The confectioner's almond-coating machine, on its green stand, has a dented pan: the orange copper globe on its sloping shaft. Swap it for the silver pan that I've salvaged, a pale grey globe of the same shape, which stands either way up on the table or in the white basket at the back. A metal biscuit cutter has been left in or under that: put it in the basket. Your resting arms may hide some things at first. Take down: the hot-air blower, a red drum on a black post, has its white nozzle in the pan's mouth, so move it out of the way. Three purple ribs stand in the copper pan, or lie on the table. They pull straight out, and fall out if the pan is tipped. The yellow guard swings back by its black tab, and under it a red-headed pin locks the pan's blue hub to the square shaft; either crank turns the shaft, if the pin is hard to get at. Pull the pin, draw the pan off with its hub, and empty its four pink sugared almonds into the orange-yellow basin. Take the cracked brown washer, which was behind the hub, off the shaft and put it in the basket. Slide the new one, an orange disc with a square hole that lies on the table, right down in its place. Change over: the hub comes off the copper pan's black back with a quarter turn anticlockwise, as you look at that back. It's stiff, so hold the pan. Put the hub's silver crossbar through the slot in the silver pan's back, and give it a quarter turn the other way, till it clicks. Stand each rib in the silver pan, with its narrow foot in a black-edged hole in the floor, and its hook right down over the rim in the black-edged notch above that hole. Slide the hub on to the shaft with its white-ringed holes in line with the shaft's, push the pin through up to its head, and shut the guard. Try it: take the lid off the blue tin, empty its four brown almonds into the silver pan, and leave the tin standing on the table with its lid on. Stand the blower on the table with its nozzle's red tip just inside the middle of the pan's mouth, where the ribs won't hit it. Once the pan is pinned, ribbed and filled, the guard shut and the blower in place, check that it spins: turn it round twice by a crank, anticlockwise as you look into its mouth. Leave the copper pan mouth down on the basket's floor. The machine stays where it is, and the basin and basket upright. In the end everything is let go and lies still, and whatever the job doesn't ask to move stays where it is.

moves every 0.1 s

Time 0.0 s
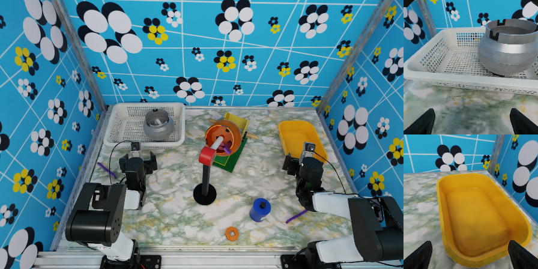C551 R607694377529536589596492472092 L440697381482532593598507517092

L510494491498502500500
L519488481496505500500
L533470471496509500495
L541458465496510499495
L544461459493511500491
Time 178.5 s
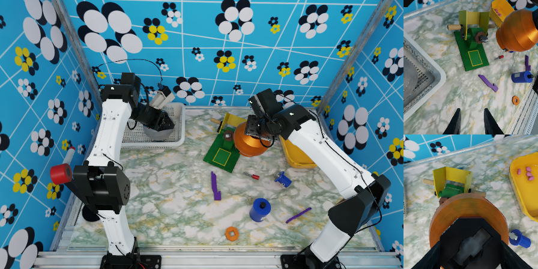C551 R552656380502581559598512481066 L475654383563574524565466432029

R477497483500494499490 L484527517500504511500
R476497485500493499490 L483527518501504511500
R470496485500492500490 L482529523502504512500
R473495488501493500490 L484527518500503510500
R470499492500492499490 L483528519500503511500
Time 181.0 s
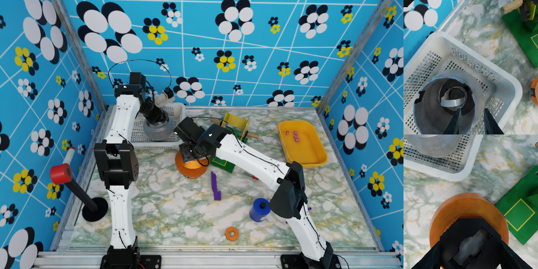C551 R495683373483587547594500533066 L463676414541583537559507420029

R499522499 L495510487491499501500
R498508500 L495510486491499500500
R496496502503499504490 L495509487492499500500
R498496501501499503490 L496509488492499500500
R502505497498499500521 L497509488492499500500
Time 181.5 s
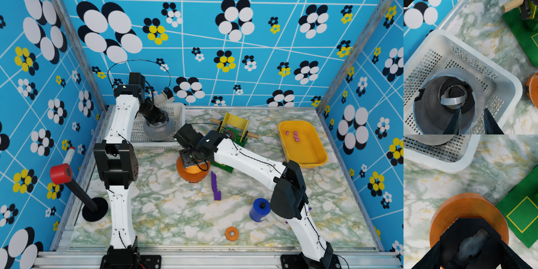C551 R495688372484587546594499534066 L463677413540584537560507420029

R506515493495499497521 L498509488492500500500
R508507488494500496518 L498509488492500500500
R514502481491500493500 L498509488492500500500
R517489478491500493500 L498508489493499500500
R518477477493500493500 L498508489493499500500
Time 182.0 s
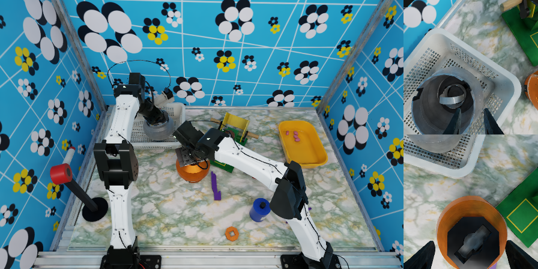C551 R494683372482586548594501534085 L463677413540584536559506420029

R514479483496500496500 L498508490493499500500
R510483489498501498500 L498508490494499500500
R509485494500501500500 L498508491494499500500
R508483498501502501500 L498507491494499500500
R509485498 L498508491494499500500
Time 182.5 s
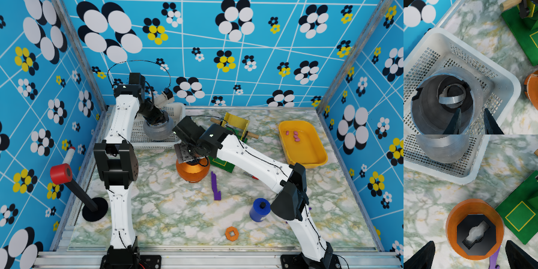C551 R493675372479584550594504534085 L463677412540584536559506420029

R509489497 L498508491494499500500
R510495495 L498507491494499500500
R512502494498501497500 L498507491494499500500
R512504493497501496500 L498507491494499500500
R514508491496500495500 L498507493495499500500
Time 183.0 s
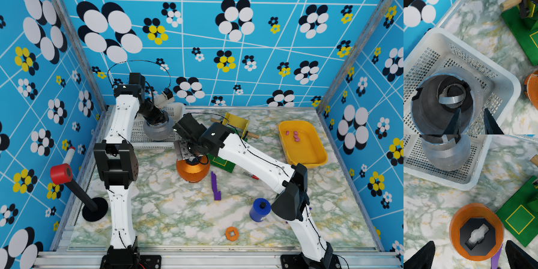C551 R492672372477582552594505534085 L463677412540584536559506420029

R515512490495500493500 L498507494496499500500
R516514488494500493500 L499506496497500500500
R516515488493500492500 L499506497
R517517487493500491500 L499506498
R517517486492500491500 L499505499498500500500
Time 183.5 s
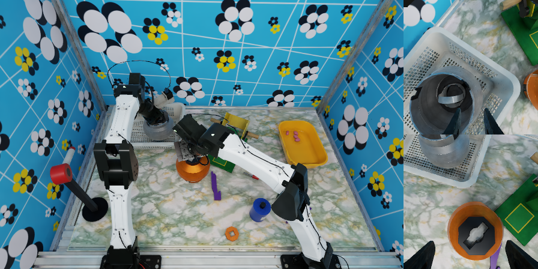C551 R492673372478583552594504534085 L463677412540585535559505420029

R517519486492500491500 L500505500499500500500
R517519486492500491500 L499504500
R516518487493500491500 L499504499
R516517487493500492500 L499505498
R515517487493500492500 L499505497
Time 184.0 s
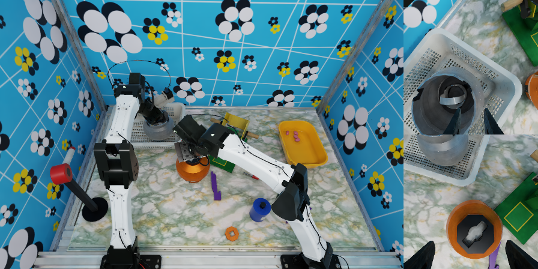C551 R493674371479584551594503534085 L463677413540584536559506420029

R515517487493500492500 L499505497
R514514488493500493500 L499505497
R514514488493500493500 L499505497
R514514488493500493500 L499505497
R514514488493500493500 L499505497
R514514488493500493500 L499505497
R513513489494500493500 L499505497
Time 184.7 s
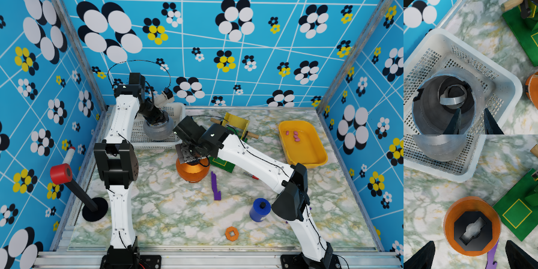C551 R495676370481585549594501533085 L463677413540584536559506420029

R510511491495499495500 L499505497
R507507494497499497500 L499505497
R504504496 L499505497
R503500497 L499505497
R502496498 L500505497
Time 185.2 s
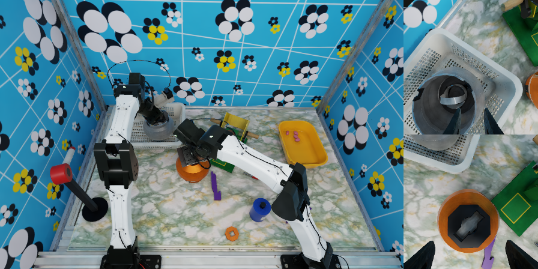C551 R496679369485587546594499534085 L462677413540584536559506420029

R502497498 L500505497
R502497498 L500505497
R502497498 L500504497
R502497498 L500504497
R502497498 L500504498
R502497498 L500504498
R501496498 L500504498
R501497499 L500503498
R501498499 L500503498
L500502498
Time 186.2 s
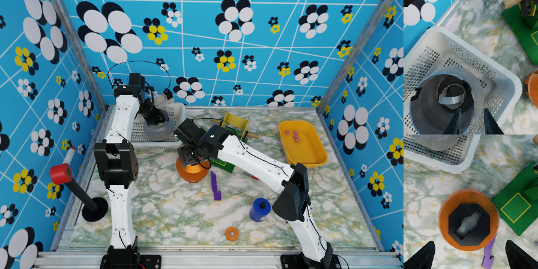C551 R496678368484587546594500534085 L462678413540585535559505420029

L500502499
L501502498
R507501487496500498500 L502510498497500500500
R513504474493500497500 L504518497495500500500
R518510463491500497495 L504521497494501500500
R518514459490500498495 L503522498495501500500
R515515463491500499500 L503518499496501501500
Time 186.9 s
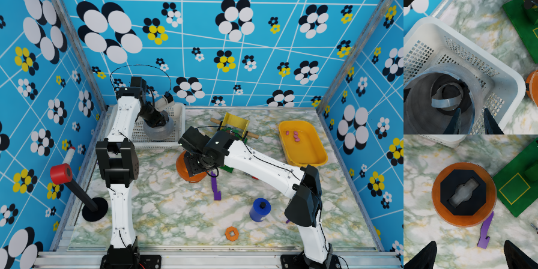C551 R503681357488592537594498535081 L462684412540586531559501420029

R513517467491501499494 L504512499497502501500
R513519468492501499494 L504508500
R514521466491501499500 L505507499498502501500
R507514477494501500500 L505502499
R507513477494501501494 L505500499
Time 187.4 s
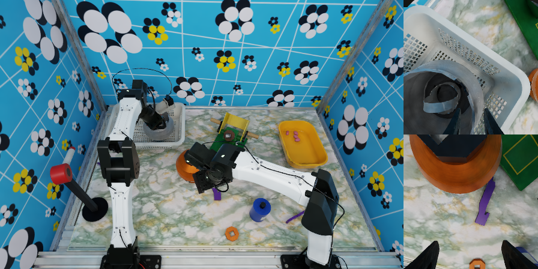C551 R510687344491596527593498536075 L462688412540587527559499419029

R509515475494501500494 L504498500
R516521467492501499500 L504496500
R509515477494501499500 L504496501
R508515477494501500494 L503497501
R510516475494501500494 L502497502
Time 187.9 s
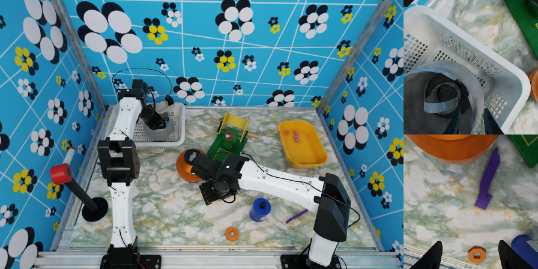C551 R516693334493598519593499536067 L462687412540588527559499419029

R517521467492501498500 L502498502502500500500
R511515476494501499500 L503498501
R509515477494501499500 L503498501501500500470
R511517474493501499500 L503494501502500500470
R517522467492501497500 L503492501502500500489
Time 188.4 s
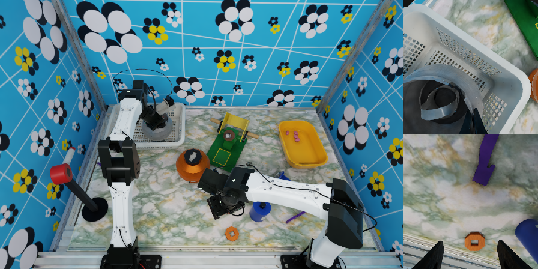C551 R523699322496599511593500537066 L463689412541587527558498419005

R512516475493501498500 L501493501502500501495
R511515475493501499500 L501493502502500501495
R512517473493501499500 L501493501502500501495
R518521466492501497500 L501493502
R512516474493501497500 L501493502
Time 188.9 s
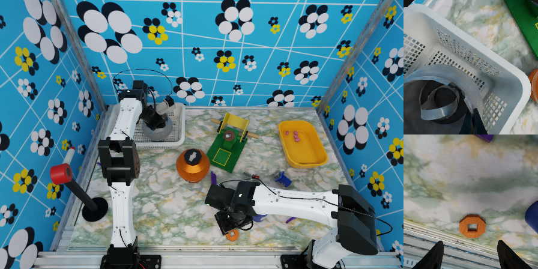C551 R529705312498600503592501538066 L463689412541587527558498419005

R505509487496502499500 L501493502
R499504497 L501493501
R500504499 L504479503506501500495
R501504499 L506464505510502499495
R502504498 L507460505511502499495
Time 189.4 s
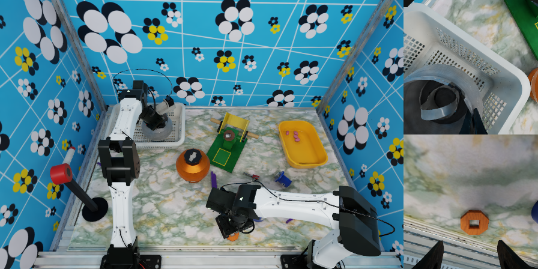C551 R529706309497600501593503537066 L463688411540588526559497419005

R502504499 L505446509515502499495
R502504499 L504432515521502498495
R502504499 L504434515521502498495
R502504499 L505439513519503498495
R502504499 L505441509517503498495
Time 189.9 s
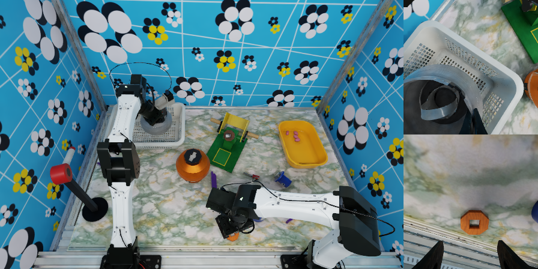C551 R529706309497600501593503537066 L463679413540586532559502419005

R502504499 L504453506513502498495
R502504499 L503473504508501499495
R502504499 L502489500504500499495
R502504499 L502492499502500499495
R502504499 L502493501503500499495
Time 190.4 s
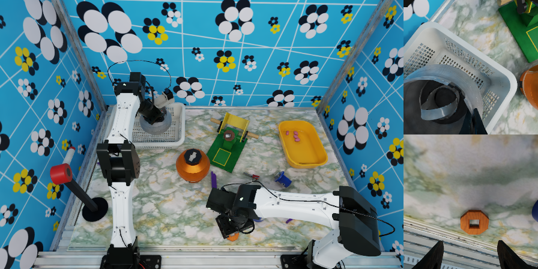C551 R530706309497600500593503536065 L463678411540587529559500419005

R502503499 L501487504505500499495
R501503499 L502484506507500499495
R501502500 L502486506506500499495
L502488505505500499495
L502488505505500499495
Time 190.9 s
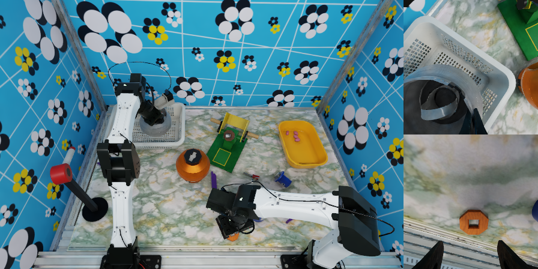C551 R530706309497600500593502536065 L462680410540588527559499419005

L502487506505500499495
L502486506506500499495
L502484507507500499495
L502480508508500499495
R502502499499499499500 L503477510510501499495
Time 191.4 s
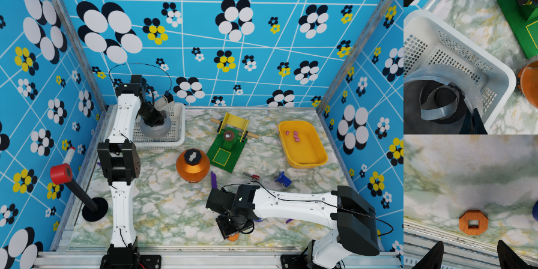C551 R530707309498600500593502536065 L462681409539588525559497419005

R504503499499499498500 L503475512512501499495
R505503498 L503473513512501499495
R504503498 L503473513512501499495
R503501499 L503473512512501499495
L503474512512501499495
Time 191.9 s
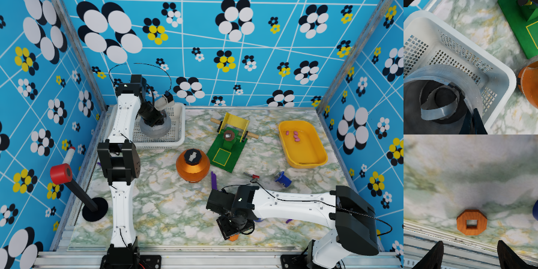C551 R531708308500600499593501536065 L462681410539588526559497419005

L503474512512501499495
L503474512512501499495
L503474511512501499495
L503474511511501499495
L503475510511501499495
L503476508510501499495
L503476508510501499495
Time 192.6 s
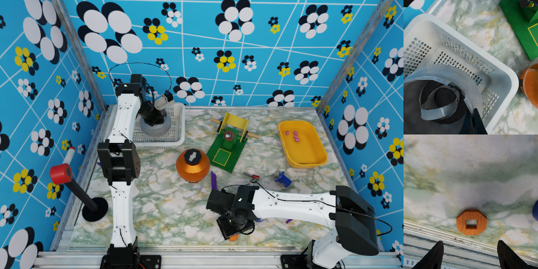C551 R531708308500600499593501537065 L462681411539588527559499419005

L503476507509501499495
L503476507509501499495
L503476506509501499495
L503476506509501499495
L503476506509501499495
L503476506509501499495
L503476506509501499495
L503477506509501499495
L503478504508501499495
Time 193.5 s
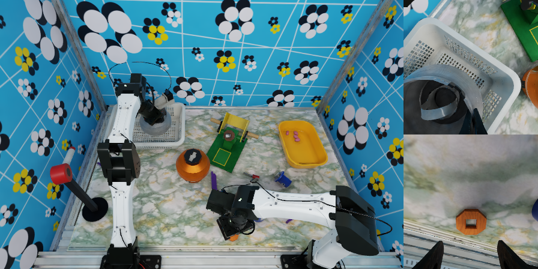C551 R531708308500600499593500537065 L462680412539587530559501419005

L503480503506501499495
L503484501505501499495
L503487500504501499495
L503487500503501499495
L503488500503501499495
L503487500503501499495
L503488500503501499495
L503488500503501499495
L503488500503501499495
L503488500503501499495
L503488500503501499495
L503488500503501499495
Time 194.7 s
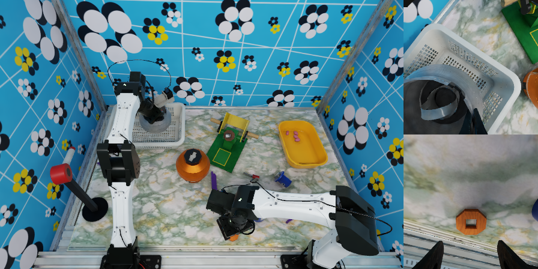C551 R531708308500600499593500537065 L462677413539586532559503419005

L503490499503501499495
L502492499
L502494499
L502499499
L502502500
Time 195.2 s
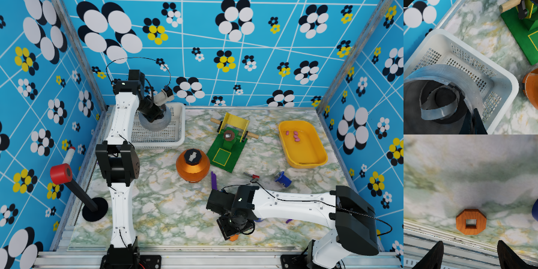C551 R531708308500600499593500537065 L462674413540585535559505419005

L502502500
L500496489501503499495
L497490478502504500495
L495479466505505500495
L491469462509505501495
L489469464510506501495
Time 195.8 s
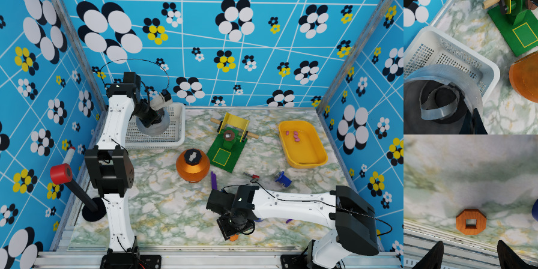C551 R531708308500600499593500537065 L461667400540585535555508417005

L489475467509506501495
L492489475506505500495
L493504472500505500495
L493512468496505499495
L493513467495505499495
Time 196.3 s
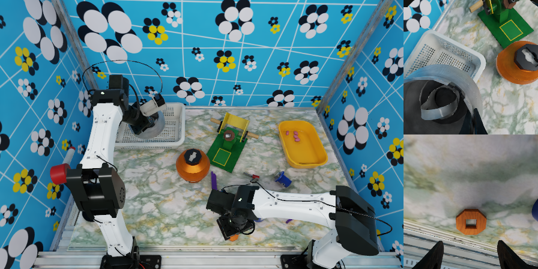C551 R531708308500600499593500537065 L458659387541583539551514415005

L493513462493505499495
L494513458493506498495
L496514461492506498495
L495519459490506497495
L495524458489506497495
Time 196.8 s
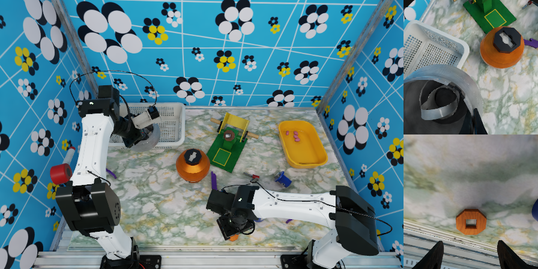C551 R531708308500600499593500537065 L454660371542585533547511412005

L496526460488506496495
L497532461487506496495
L498536463486507495495
L498537466487506495495
L498542469487506495495
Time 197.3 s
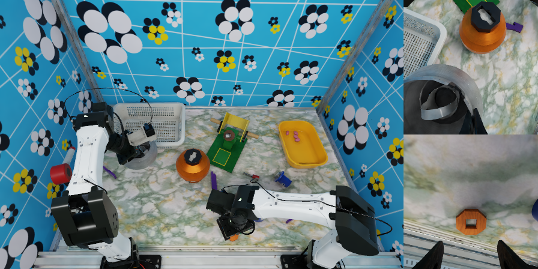C551 R531708308500600499593500537065 L451669358544587522542501409005

L498544471488506494495
L499540476489506494495
L500540481491504494495
L502540485492504495495
L504542488492502495495
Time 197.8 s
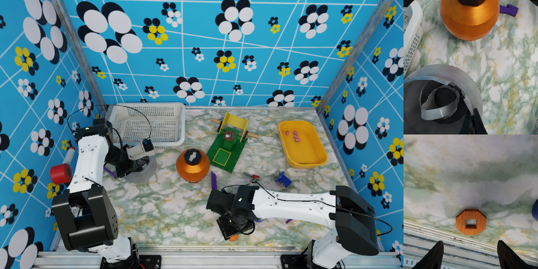C551 R531708308500600499593500537065 L449682352546588514537496407005

L505541490492501495495
L504535491493500495495
L504530491493500495495
L504523491493500495495
L505518490492500494495
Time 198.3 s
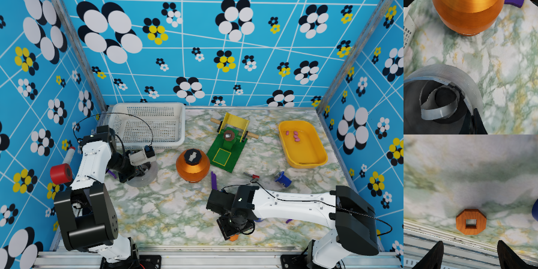C551 R531708308500600499593500537065 L449689352545588515536497407005

L504518484488499495525
L504521478483498495525
L500510476482498496518
L496500474480498497500
L492489474481499497500
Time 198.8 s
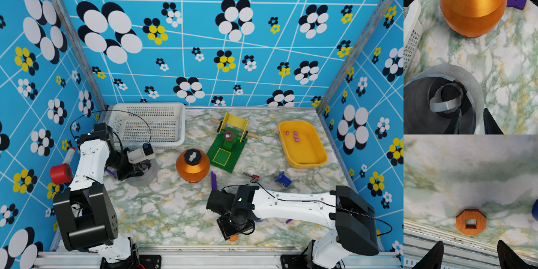C551 R531708308500600499593500537065 L447684354545587518536501407029

L492485473481499496500
L496495476483500496500
L500504481487500496500
L503510486489500496500
L502510489492500497500
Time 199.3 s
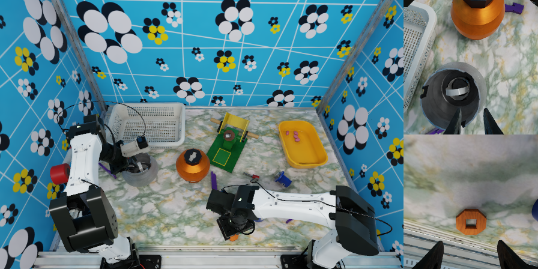C551 R531708308500600499593500537065 L445676355544587522535505407029

L502511489491500497500
L502514489489499496500
L503517487487499495500
L503519486486499495500
L503519484485498496500
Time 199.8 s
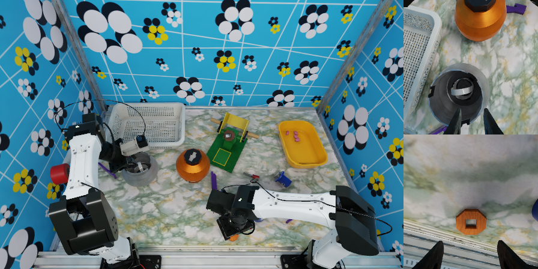C551 R531708308500600499593500537065 L445674356543587525534510407029

L502519482484498496500
L502519482484498496500
L502519482484498496500
L503519482484498496500
L502519482484498496500
L502519483485498496500
L502518484485498496500
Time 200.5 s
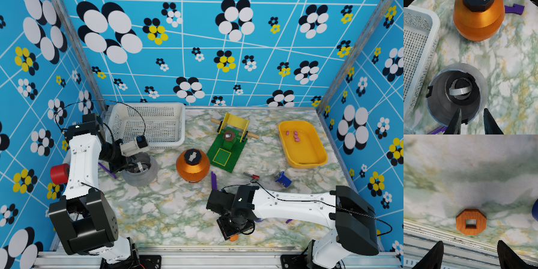C551 R531708308500600499593500537065 L445674355544587524534508406029

L502518485485498496500
L502518485485498496500
L502518485486498497500
L502518486486498497500
L502518486486498497500
L501518486486498497500
L502518486486498497500
L502518486486498497500
L501518486486498497500
L502518486486498497500
L502518486486498497500
L502518486486498497500
L502518486486498497500
L501518486486498497500
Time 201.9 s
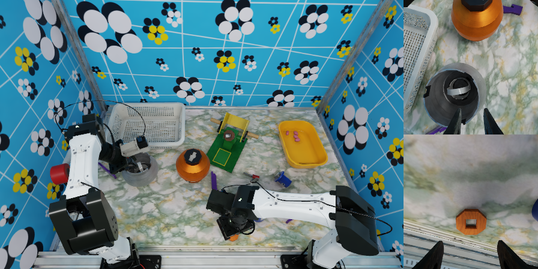C551 R531708308500600499593500537065 L445674354544587522535506406029

L501517487487498497500
L501514489490499498500
L500511491492499499500
L500511491493499499500
L500511492493499499500
L500511492493499499500
L500510492493499499500
L500510492493499499500
L499514493485488501500
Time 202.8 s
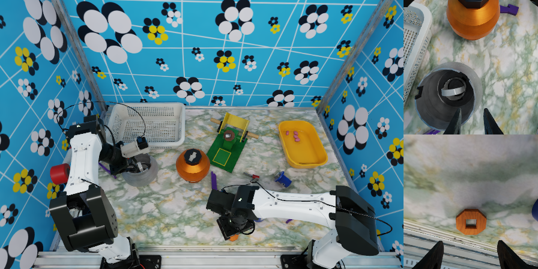C551 R531708308500600499593500537065 L445676353545587518536501407029

L498517495476476502500
L497517502474467504500
L495513510476463507500
L493509514481461509500
L492508515483459510500
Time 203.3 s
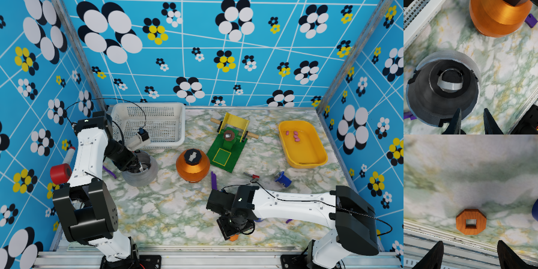C551 R531708308500600499593500537065 L445678356535593513568484428029

L492509513485457510500
L492510512486456510500
L492510511488456510500
L491509512490456511500
L491509511491456511500
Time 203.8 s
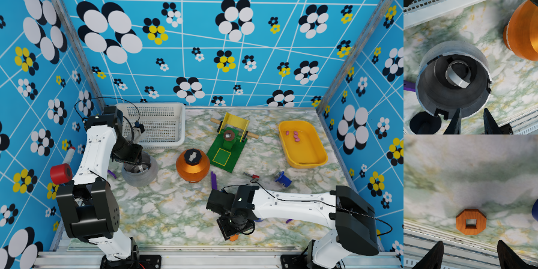C551 R531708308500600499593500537065 L445680359520597513595484471029

L491509511492455512500
L491509509492455512500
L490509506492455513500
L490508506492455513500
L490508506493455514500
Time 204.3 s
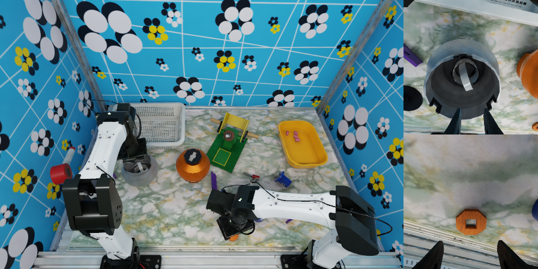C551 R531708308500600499593500537065 L445681362505599511598493517029

L490507504494467511500
L490506499495479509500
L490505497496488507500
L492505497497494506500
L493498502501497504500
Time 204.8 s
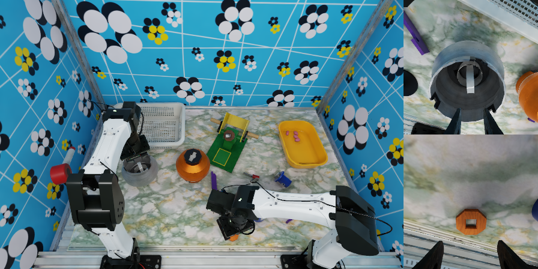C551 R531708308500600499593500537065 L444681364497600508590499543029

L495492507504499504500
L495492506504499504500
L495493505503499504500
L495497503502499504500
L495497502501499504500
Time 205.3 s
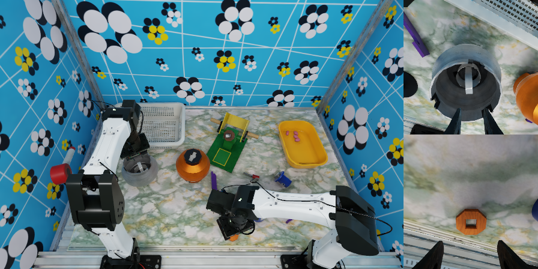C551 R531708308500600499593500537065 L444680365497599510590498543029

L495497501501499504500
L495498501501499504500
L495498501501499504500
L495498501501499504500
L494499501501499504500
L495499501501499504500
L495498501501499504500
L495498500501500504500
L495499500501500504500
L495499500501499504500
L495499500501499504500
L495499500500500504500
L495499500500500504500
L495499500501500504500
L495498501501500504500
L495498501501500504500
L495499500501500504500
L495499500501500504500
L495499500501500504500
L494499500500500504500
L495499500500500504500
L492509497500499506500
L490519496499498508500
L490526494499497508500
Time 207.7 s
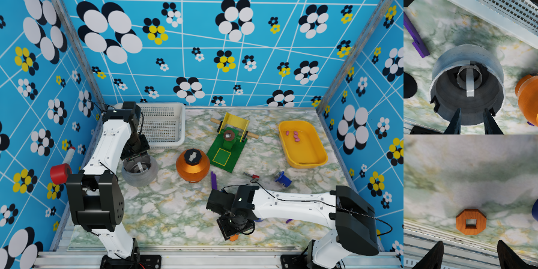C551 R531708308500600499593500537065 L443683364496599510590500544029

L492527497500497507500
L494525500501498506500
L494523502503498505500
L494525502502499505500
L495527501501499505500
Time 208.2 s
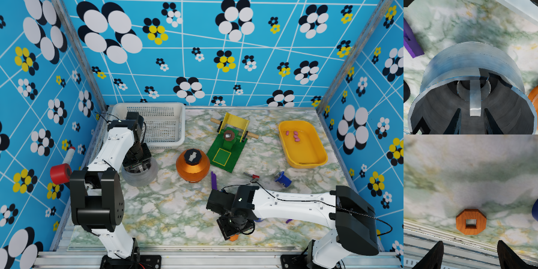C551 R531708308500600499593500537065 L443693363494599508589502546029

L495518502502499505500
L495511502501499505500
L497503504502500503500
L500499505502501501500
L500499504502501501471
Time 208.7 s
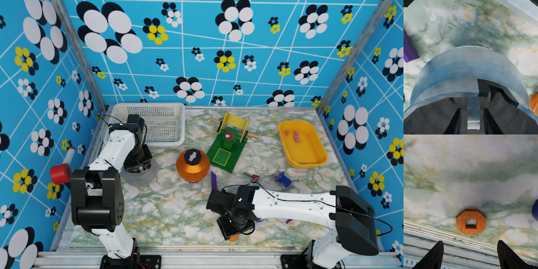C551 R531708308500600499593500537065 L443696364494599510589500546020

L499500502501501501471
L498500502501500502489
L498500501501500502489
L499500501501501502489
L496487499500500504490
L494474497499499505490
L494463498499499505490
